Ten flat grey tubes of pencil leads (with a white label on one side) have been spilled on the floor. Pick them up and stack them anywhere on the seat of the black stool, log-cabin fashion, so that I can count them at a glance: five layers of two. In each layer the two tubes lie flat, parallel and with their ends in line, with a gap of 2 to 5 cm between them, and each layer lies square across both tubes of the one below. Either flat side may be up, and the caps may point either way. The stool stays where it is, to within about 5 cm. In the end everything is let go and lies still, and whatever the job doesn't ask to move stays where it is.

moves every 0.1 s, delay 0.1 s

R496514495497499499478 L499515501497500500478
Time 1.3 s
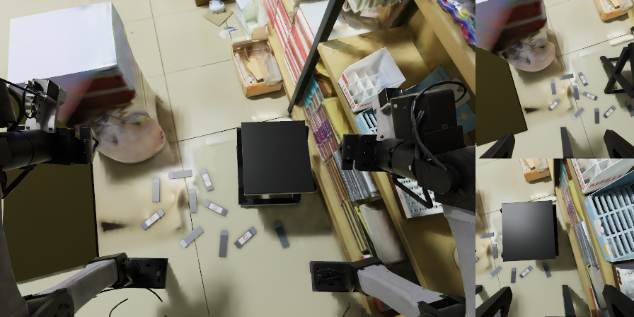C571 R565629302499588547600501500092 L412628304501588548600501496092

R493528489494499499478 L498530502494500500478
R492533487493499499488 L498536502493500500488
R491529485495500500500 L498535503495500500500
R490525485497500501500 L497533505498500501500
R489528484497500502500 L496534505498499501500
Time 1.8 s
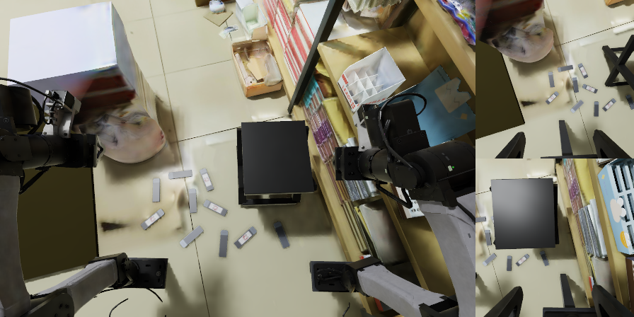C571 R563642298500594535600499503071 L412641304503592539600499496071

R490531484496500502500 L496533505499499502500
R489532485496500502500 L496530506
R488532485497500502500 L496531506501499502500
R487532485497500502500 L496531506
R487532485497500503500 L496530506502498502500
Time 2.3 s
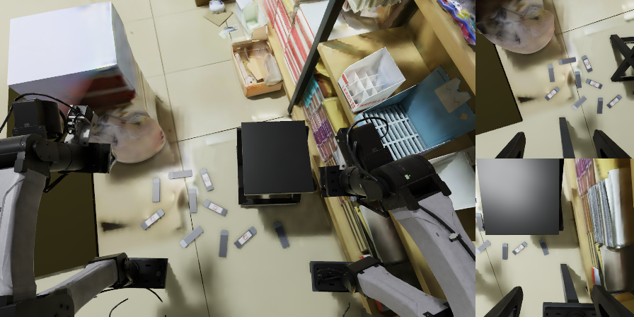C571 R559658290501597524600497506071 L411657305503595532600498497070

R487532486497500503500 L496531506502498502500
R487532486498499503500 L496533507502498502500
R487532485498499503500 L496536508502498501500
R487533485499498503500 L496539508
R487534486499498503500 L496542508501497501500
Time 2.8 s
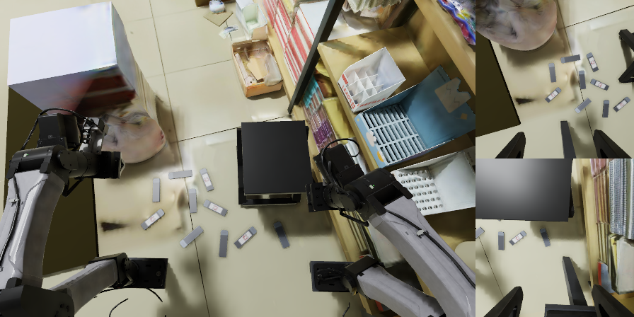C571 R555674283501599516599497510071 L410673305502595531600499497070

R487534486500498503500 L496543509500497501500
R486533487501498503500 L496542509500497501500
R486534487501498503500 L496540509500497501500
R487534488501498503500 L496538508
R487535488501498503500 L496538508500498501500
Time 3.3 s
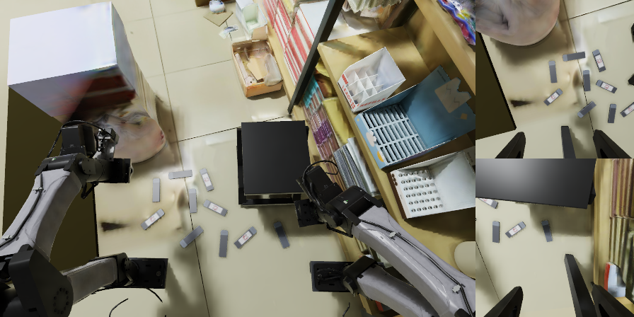C571 R552690276501599512599498516071 L410690306501596528600499499070

R487537488501498502500 L496539507500498501500
R487539487501498502500 L496539507500497501500
R487539487501498502500 L496540506500497501500
R487539488502498502500 L496539506500497501500
R486538489502498503500 L496539506499497501500
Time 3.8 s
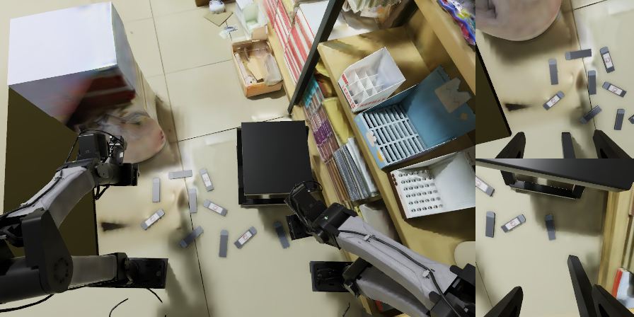C571 R549706269500599510597498523071 L409706307501597525600499501070

R486539489503499503500 L496539506
R486539489503500503500 L496540506499497501500
R485538490503500503500 L496540504
R486538492503500503500 L496540504499497501500
R486539494504501503500 L496540503
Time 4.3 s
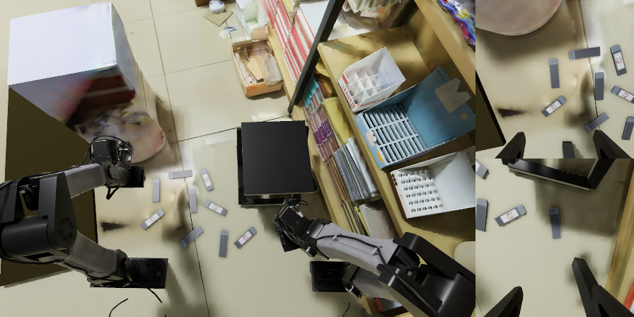C571 R545723261499600509596498528071 L408722308500597522600499502070

R487539495504501504500 L496540503499497501500
R489540498503501504500 L496540503499497501500
R489541501503501504500 L496540503498497501500
R489541502502501504500 L496539505
R490541503501500504500 L495540509500498501500
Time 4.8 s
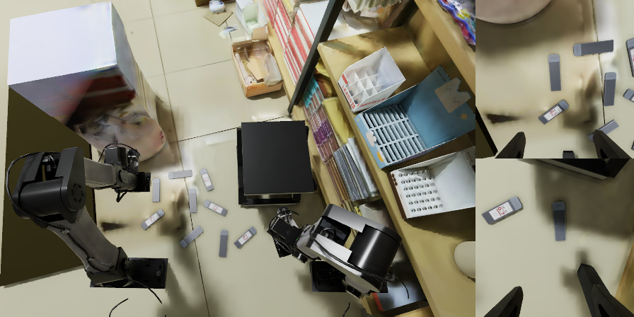C571 R545740257501600508595497530071 L408739307500598518600499504070

R488541507501500504500 L495541512501497501500
R487536509501500505500 L494537512501497501500
R491536510499499504500 L494538510500497501500
R497537511498499502500 L494539508499497501500
R502536510497498501500 L494538506499497501500
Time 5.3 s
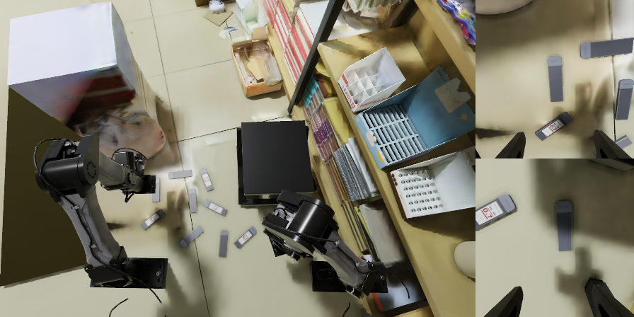C571 R543757258500600506595499530071 L407755309500599517600499505070

R505532508496497500500 L495536503498497501500
R505526506496497500500 L495530501498497501500
R507523504496497499500 L494526502498497501500
R507520501496497498500 L495522500498497500500
R508516499496497498500 L495520498498497500500
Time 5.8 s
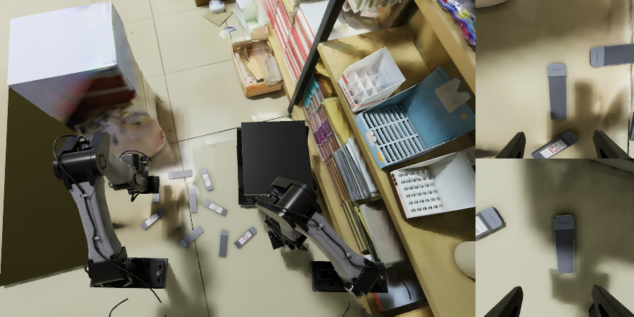C571 R543769263498600504595500530071 L407767311500599516600500505070

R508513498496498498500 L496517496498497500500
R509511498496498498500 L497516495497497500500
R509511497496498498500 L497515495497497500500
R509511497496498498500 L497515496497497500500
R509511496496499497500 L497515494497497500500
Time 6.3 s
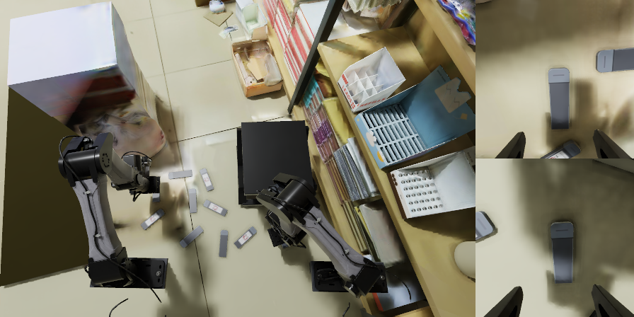C571 R544773265498600503595501532071 L406772312500599516600499506070

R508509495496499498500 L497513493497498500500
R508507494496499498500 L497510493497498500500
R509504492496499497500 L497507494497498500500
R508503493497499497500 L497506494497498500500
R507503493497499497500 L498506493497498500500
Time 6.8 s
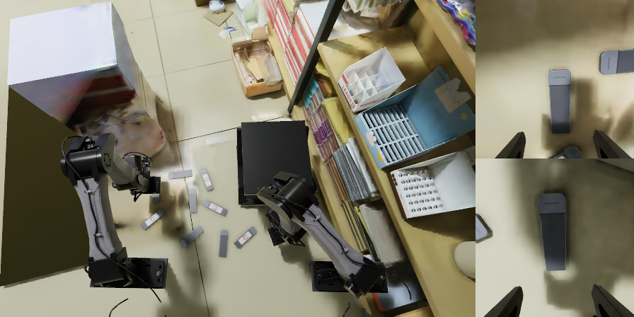C571 R544775265498600502595501532071 L406773312500599516600499507070

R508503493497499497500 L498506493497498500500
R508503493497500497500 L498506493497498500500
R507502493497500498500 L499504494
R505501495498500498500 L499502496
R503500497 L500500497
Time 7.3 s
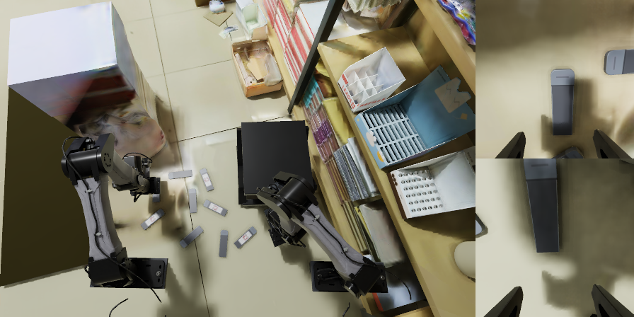C571 R545776264499600500594501533071 L405775312499599515600500508070

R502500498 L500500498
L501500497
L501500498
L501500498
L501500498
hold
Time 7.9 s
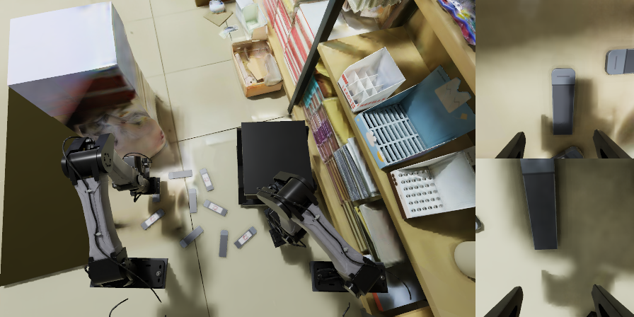C571 R546776264500600499594500533071 L405775311499599514600500509070

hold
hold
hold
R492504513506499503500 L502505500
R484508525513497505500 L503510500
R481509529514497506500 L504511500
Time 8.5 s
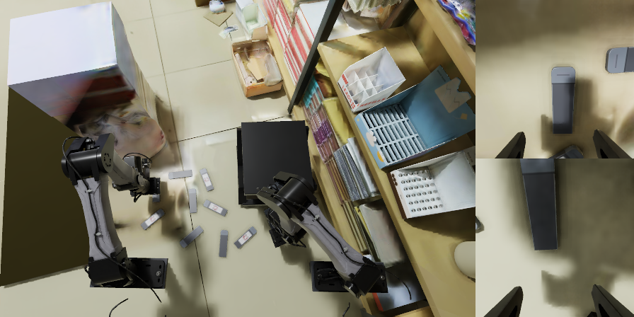C571 R545777264499600501594501533071 L405776311499599513600500509070

R476509538519496508500 L505512501
R474507542521495508500 L504510504
R475507541521495508500 L504510507
R481508533517496506500 L505512507503500501500
R486510524513498504500 L507514507503500501500
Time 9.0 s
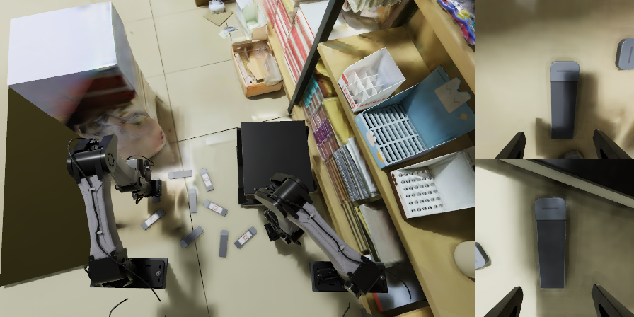C571 R539782274492598516593502537071 L406781308500599510599499510070

R490511517509499503500 L506516507503500501500
R492511513508499502500 L504514508504500501500
R492506512507499502500 L501510509504500501500
R492504512507499502500 L500507510504500501500
R492503512506499502500 L501506510504501501500
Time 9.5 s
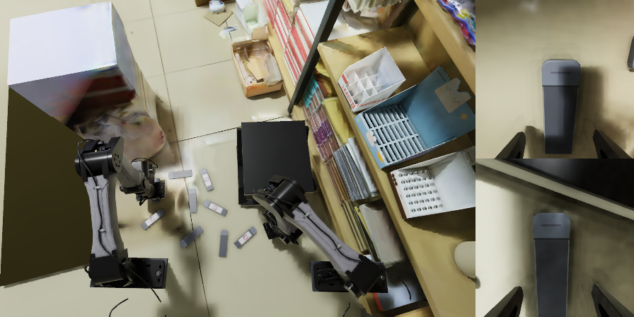C571 R539787275492598518593501538071 L408786308499600509599500511070

R492503511506499502500 L501506510504501501500
R493502510506499502500 L501506508504501501500
R493501510506499502500 L501505507504501501500
R493501510506499502500 L501504508504501501500
R493502510506499502500 L501504508504501501500
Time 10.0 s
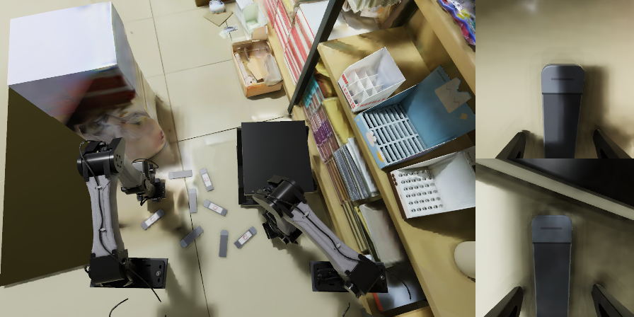C571 R539789276491598519593501538070 L407788308499600510599500511070

R494503509506499501500 L501504509504501501500
R495504508505499501500 L501505509504501501500
R495505508505499502500 L501506509504501501500
R495505508505500502500 L501506510504501501500
R495505508505499502500 L501506509504501501500
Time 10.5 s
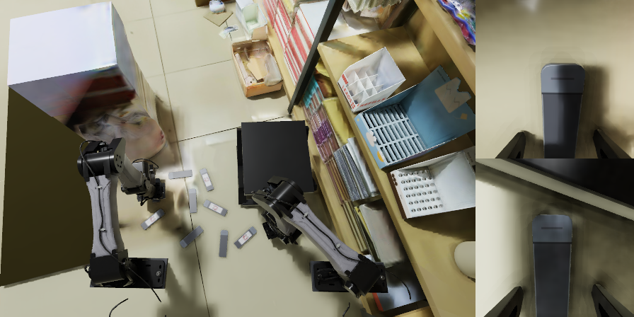C571 R539789275492598519592500538070 L407788308499600510599500511070

R495505508505499502500 L501506509504501501500
R495505508505499502500 L501506509504501501500
R495505508505499502500 L501506509504501501500
R494505508505499502500 L501506509504501501500
R494505508505499502500 L501506509504501501500
R495505508505499502500 L501506509504501501500
R495505508505500502500 L501506509504501501500
R495505508505499502500 L501506509504501501500
R495505508505499502500 L501506509504501501500
R495505508505499502500 L501506509504501501500
R494505508505499502500 L501506509504501501500
R494502508505499502500 L501502509504501501500
R494498508505499502500 L501499509504501501500
R495498508505500502500 L501499509504501501500
R495498508504500501500 L501499508504501501500
R493499510505500502460 L501499508504501501460
R493499510505500502460 L501499509504501501460
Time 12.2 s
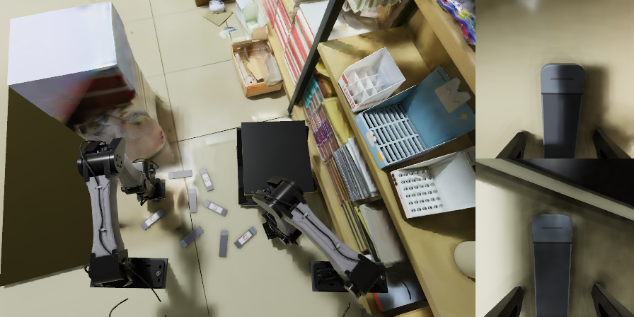C571 R539789276491598519592500538061 L407788308499600509599500511060

R494499508504499502460 L501499508504501501460
R494496508505499502468 L501499508504501501468
R492495508505499502470 L502499507504501500470
R494496507504499502470 L501499506503501500470
R494496508504500502470 L501499506503501500470
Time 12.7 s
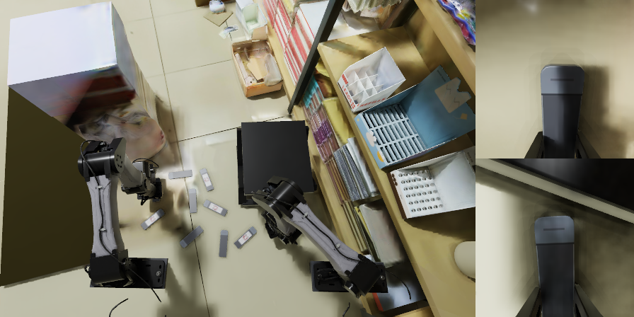C571 R539789276491598520592500538032 L408788309499599510599500511031

R495487500504500502490 L501491505
R496479492504499502490 L501482504
R492465489507503503490 L501480504
R481454497512508505490 L501478506
R467446510517513509490 L501478511
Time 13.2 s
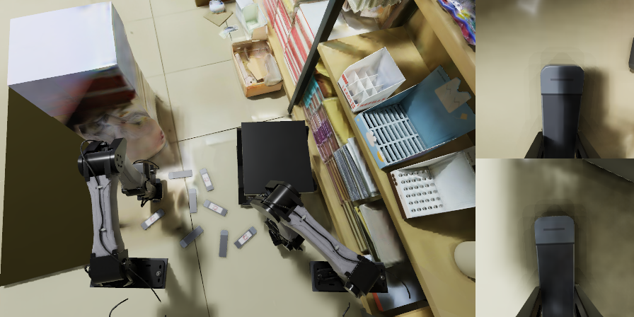C571 R543785267496599516592498540031 L408787307498599512599500510031

R466457519517513510490 L500481511
R470458516517515510490 L500482510
R476457509516517508490 L501483507
R478453504516518507490 L501484505
R476449504516518507490 L501484506
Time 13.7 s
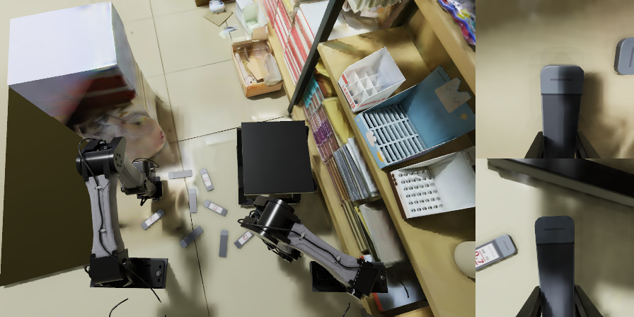C571 R534769266492595531595498530031 L409784309498599513600500510031

R480449504515519506490 L501484506
R488449503515519504490 L501483506499500499490
R494448502513517502490 L502483505
R498447503511515501490 L502484505
R501446504510514500490 L502484504
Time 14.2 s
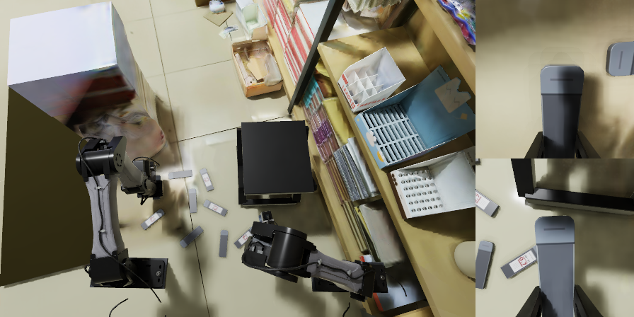C571 R526754265492590543599501516031 L409782310498599514600500509031

R503457505509511500490 L502486502
R506458506507507499490 L502485501
R510456508506505498490 L502485502497500499490
R509449510505504498490 L502484502
R505457510505503499490 L502485501497499499490
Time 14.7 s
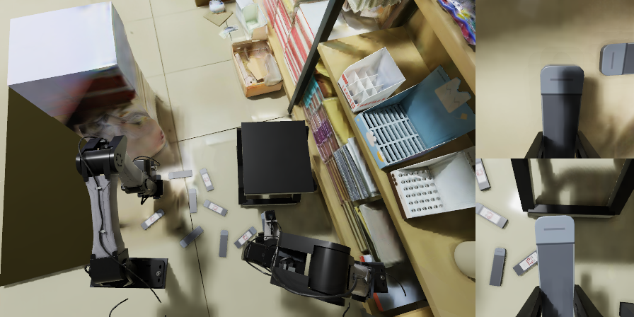C571 R526736264496588547600500509031 L410781311498599515600500509031

R506458514504502499490 L502486500497499499490
R511458516502500498490 L502486499496499499490
R511452519501499498490 L502485498496500499490
R508461514501498499490 L502486497496500499490
R508466515499497497490 L502485498496500499490
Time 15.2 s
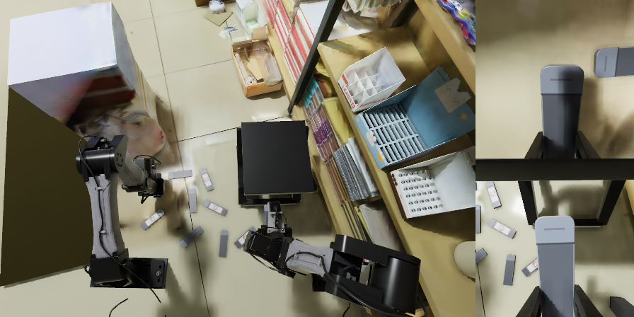C571 R527722270496588548600502506031 L411780311498599515600500509031

R507467519498496497490 L502486498496500499490
R503459528498497499490 L503485498496500499490
R496463524500497502490 L502486498496499499490
R495469527499497501490 L503485497496499499490
R497475530498498500490 L503484497495500500490
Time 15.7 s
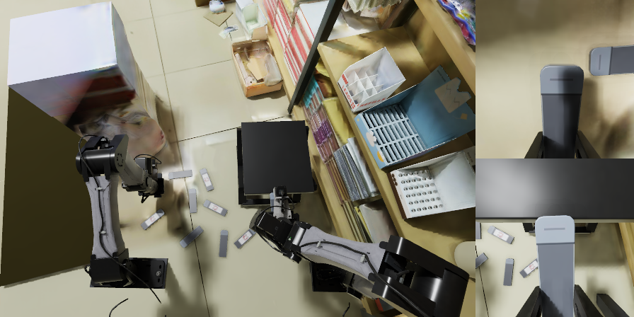C571 R530712277499590544600499506031 L412778311499599515600500508031

R497477538498500501490 L504483497495500500490
R494480541498499502490 L504482497495500500490
R494487541496498501490 L505480497495500500490
R495493542494498500490 L507478496494500500490
R494494539495498501490 L507478496494500500490
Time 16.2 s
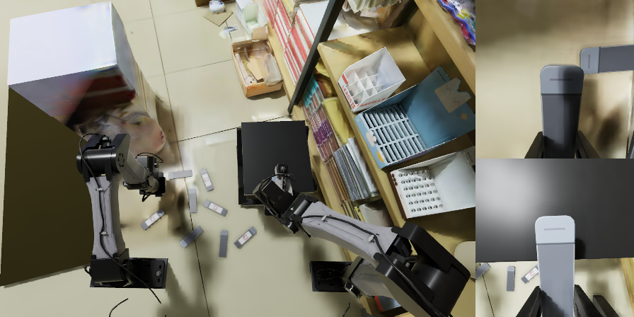C571 R531707292501593538600498502031 L414776312499599513600500507031

R494494535495497502490 L508477496494500500490
R494495530496496502490 L507478494494499500490
R494495526496496502490 L506478493493499500490
R494495523498497502490 L505480492494499500490
R494494519499497502490 L504482493494499500490
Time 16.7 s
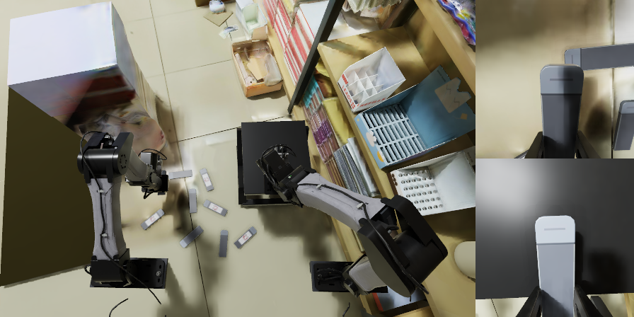C571 R531707304501596528600498503031 L418771313500599512600500506031

R495494517499498502490 L503483492494499500490
R495494517 L502484493494499500490
R495494517500499502490 L502484493494499500490
R495494516 L502484494495499500490
R495493516501499502490 L502484494495500500490
